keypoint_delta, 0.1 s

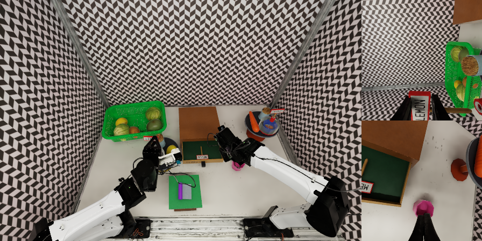R 222 715 411, 17 79 58, 90 -37 24, 0. L -118 603 386, 2 5 100, -6 100 -5, 25. Camera 892, -1 77 63, 100 2 0

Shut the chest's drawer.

R474521499482517472485525468 L495505496496459502491508497
